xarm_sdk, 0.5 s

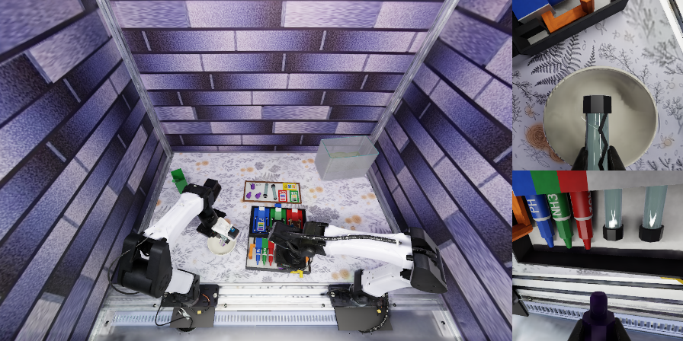R 76 -25 108, -6 26 -96, -15 -96 -25, 21. L 188 210 111, -13 -22 -97, -86 50 0, 17. Camera -143 68 886, 65 0 -76, 0 -100 0
right.set_servo_cartesian([75.9, -24.9, 107.6, -165.3, 5.6, -7.3])
right.set_gripper_position(190)
left.set_servo_cartesian([188.1, 209.5, 111.0, 179.9, -14.9, -120.2])
left.set_gripper_position(149)

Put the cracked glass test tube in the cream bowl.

right.set_servo_cartesian([84.1, -27.0, 81.0, -166.7, 4.7, -9.2])
right.set_gripper_position(85)
left.set_servo_cartesian([186.8, 210.3, 110.2, 179.3, -14.9, -120.0])
left.set_gripper_position(19)
